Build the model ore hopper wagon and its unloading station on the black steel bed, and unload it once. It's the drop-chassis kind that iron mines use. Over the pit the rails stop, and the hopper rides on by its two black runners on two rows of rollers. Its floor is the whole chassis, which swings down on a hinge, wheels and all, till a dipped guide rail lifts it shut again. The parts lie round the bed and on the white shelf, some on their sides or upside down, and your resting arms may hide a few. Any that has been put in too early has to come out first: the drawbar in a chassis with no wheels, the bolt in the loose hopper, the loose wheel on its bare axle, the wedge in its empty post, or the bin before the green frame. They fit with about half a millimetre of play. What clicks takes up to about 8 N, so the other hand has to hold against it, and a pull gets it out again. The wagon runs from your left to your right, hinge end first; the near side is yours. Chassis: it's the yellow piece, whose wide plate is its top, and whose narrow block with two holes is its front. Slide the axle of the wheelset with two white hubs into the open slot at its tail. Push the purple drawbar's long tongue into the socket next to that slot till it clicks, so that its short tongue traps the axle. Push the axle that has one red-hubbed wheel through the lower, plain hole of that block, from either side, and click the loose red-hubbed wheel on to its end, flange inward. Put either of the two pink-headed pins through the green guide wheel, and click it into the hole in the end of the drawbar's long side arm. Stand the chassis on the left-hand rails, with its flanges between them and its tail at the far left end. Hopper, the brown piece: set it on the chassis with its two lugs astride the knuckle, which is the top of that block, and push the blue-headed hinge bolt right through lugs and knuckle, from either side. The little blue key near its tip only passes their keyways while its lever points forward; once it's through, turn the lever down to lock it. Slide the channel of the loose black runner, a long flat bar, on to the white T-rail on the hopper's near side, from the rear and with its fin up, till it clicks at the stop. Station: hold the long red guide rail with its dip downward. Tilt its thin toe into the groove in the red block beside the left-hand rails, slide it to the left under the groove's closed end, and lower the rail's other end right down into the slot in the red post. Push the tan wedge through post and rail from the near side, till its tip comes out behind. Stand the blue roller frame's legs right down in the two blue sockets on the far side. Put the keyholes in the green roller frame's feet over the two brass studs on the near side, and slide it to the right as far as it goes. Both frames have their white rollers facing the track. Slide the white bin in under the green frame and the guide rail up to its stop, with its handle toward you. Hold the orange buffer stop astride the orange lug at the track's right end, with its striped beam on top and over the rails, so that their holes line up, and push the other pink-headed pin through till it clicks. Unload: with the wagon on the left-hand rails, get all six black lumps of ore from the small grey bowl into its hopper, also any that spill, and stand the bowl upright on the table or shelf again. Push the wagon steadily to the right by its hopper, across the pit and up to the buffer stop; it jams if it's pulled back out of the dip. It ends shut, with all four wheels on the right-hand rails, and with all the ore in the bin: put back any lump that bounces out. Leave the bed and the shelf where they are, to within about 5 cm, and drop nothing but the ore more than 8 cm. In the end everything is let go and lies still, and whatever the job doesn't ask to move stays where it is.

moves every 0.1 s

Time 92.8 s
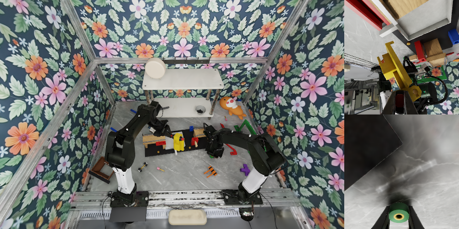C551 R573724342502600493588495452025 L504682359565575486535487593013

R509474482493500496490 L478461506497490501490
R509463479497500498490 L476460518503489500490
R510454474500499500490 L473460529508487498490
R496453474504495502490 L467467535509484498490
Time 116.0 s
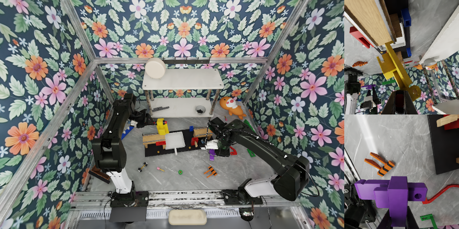C551 R570686330501600500515500599017 L479673374565574516498481598013

R484497499502472501490
R484497499502473501490
R484497498502473501490
R485497498501473501490
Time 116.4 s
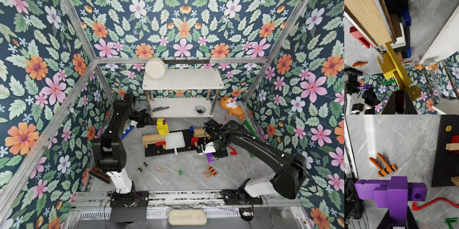C551 R565686329501600500489500599017 L479673374565574516498481598013

R485497497501472501490
R485497497501472501490
R485498495501472501490
R485497495501472501490
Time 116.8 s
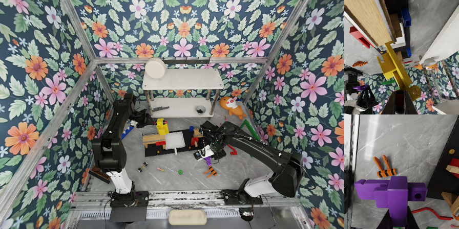C551 R561687327501600500463500593017 L479673374565574516498481598013

R485497496501472501490
R485497496501473500490
R485498495501473500490
R486498494501472500490
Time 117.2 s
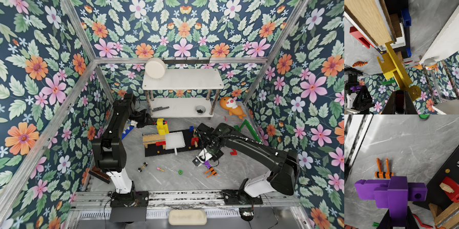C551 R556687325502600501440500580017 L479673374565574516498481598013

R486498493501472501490
R486498494501472501490
R484498495502472501490
R483499495502472502490
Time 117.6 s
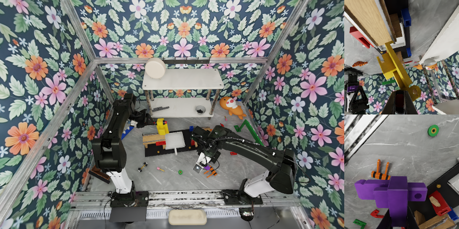C551 R552687322501600502421500561017 L479673374565574516498481598013

R478502498504473504490
R473504501505473506490
R470515503506476506490
R471524503505480506490
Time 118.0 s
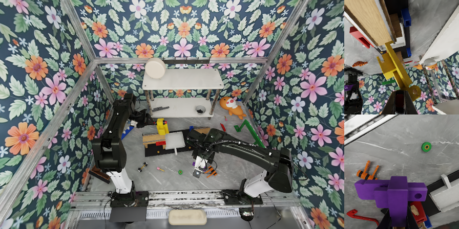C551 R544689322495600506408494539017 L479673374565574516498481598013

R478525502504485504490
R488526501502491502490
R494523501501494502490
R498523500500497500490
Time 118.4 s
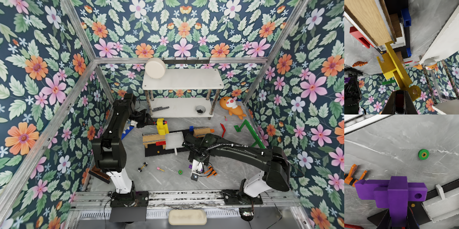C551 R540697321493600507405491531017 L479673374565574516498481598013

R499520499
R500517499
R502514498
R504513498499498499490
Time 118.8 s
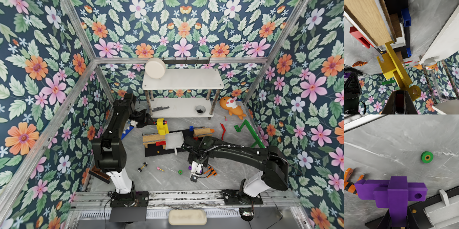C551 R540702321494600507405492531017 L479673374565574516498481598013

R504512497
R504511497
R505513496499499498490
R505510497
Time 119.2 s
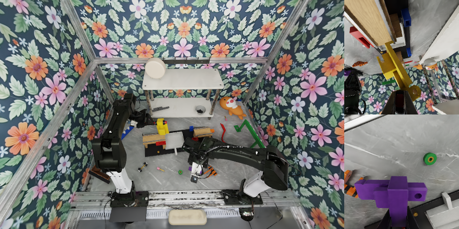C551 R540704321494600506405492530017 L479673374565574516498481598013

R504507498
R504505498
R504504498
R504504498
R504505498
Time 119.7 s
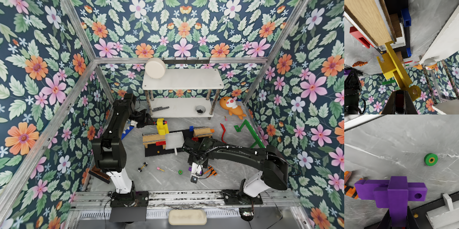C551 R541705321494600506405493530017 L479673374565574516498481598013

R504504498
R503502499
R501501499
hold
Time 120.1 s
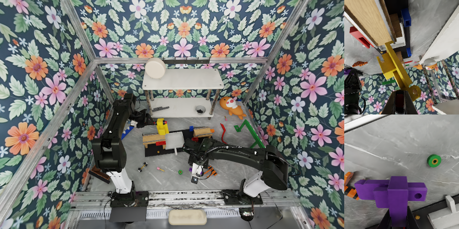C551 R541705321495600506405494530017 L479673374565574516498481598013

hold
R502506499499499499490
R504513497498500498490
R507516496498500497490
R508517496498500497490
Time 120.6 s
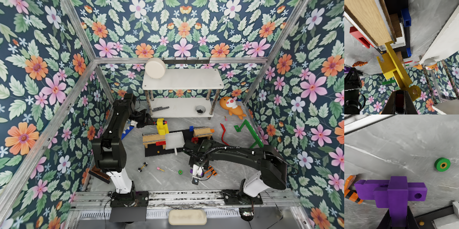C551 R543709319498600504404497529017 L479673374565574516498481598013

R506513497498500498490
R504510498499500498490
R503509499
R502509499
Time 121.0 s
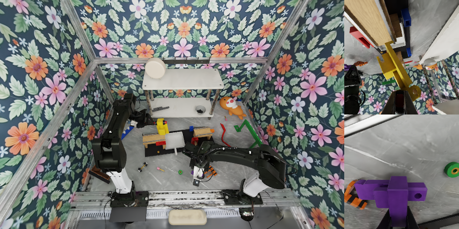C551 R545713318500600503404499529017 L479673374565574516498481598013

R502509499
R501508499
R501508500
R501508500
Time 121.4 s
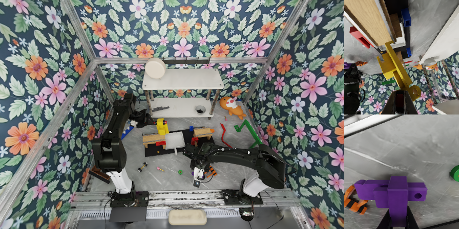C551 R546715318501600503404500529017 L479673374565574516498481598013

R501508500499501500490
R500507500
R500506500
R500506500
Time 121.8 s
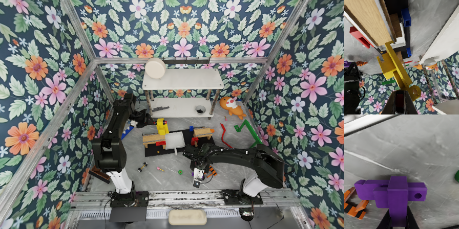C551 R546718318501600503404500529017 L479673374565574516498481598013

R500506500
R500506500
R500506500
R500505500
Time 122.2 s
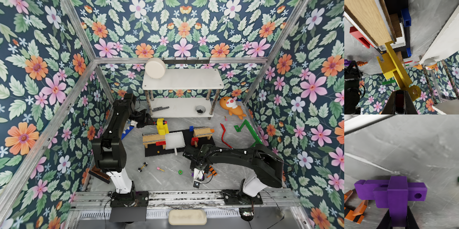C551 R546719318501600503404500529017 L479673374565574516498481598013

R500505500
R500505500
R499507500
R498508501500500501490
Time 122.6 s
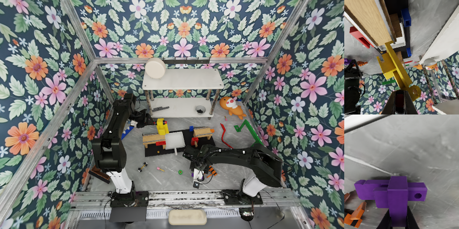C551 R546721318501600503404500529017 L479673374565574516498481598013

R498506501
R499506501
R500507500500501500490
R501506500
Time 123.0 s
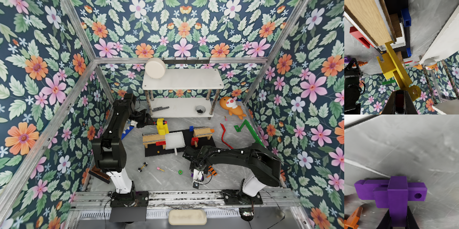C551 R546723318500600503404499528017 L479673374565574516498481598013

R501504500
hold
hold
hold
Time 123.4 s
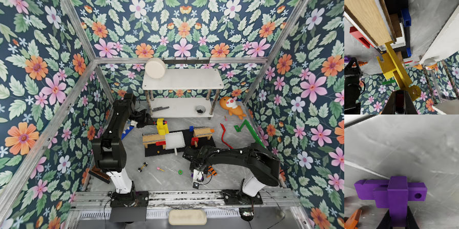C551 R546724318500600503404499528017 L479673374565574516498481598013

hold
hold
R506501497498501497523
R511500494497501495523
R516490491496501493519
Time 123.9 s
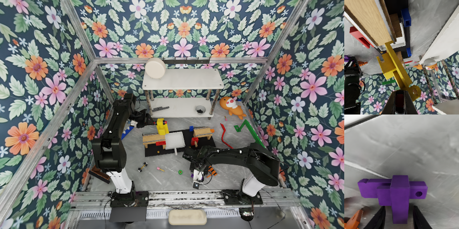C551 R547724317502600502404501529038 L479673374565574516498481598013

R519479489495501491500
R505469497498500498500
R488461507503500506500
R485468508504500508500
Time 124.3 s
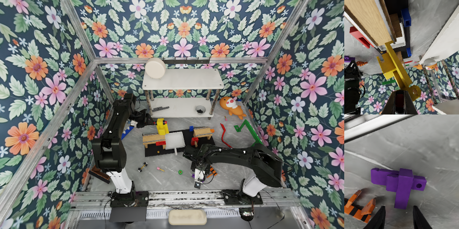C551 R547718317504600501404503529038 L479673374565574516498481598013

R491479504503500505500
R498489501
R500491500
R499491500
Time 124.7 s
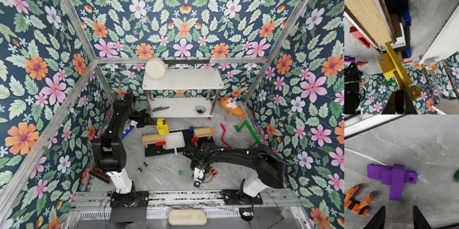C551 R547716317502600502404502529038 L479673374565574516498481598013

R498491501
R497491501
R497493501
R498496500
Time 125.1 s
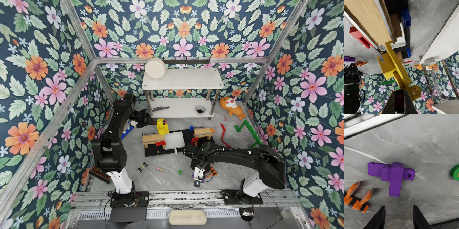C551 R546714318501600503404500529038 L479673374565574516498481598013

hold
hold
hold
hold
R509490495497500495540
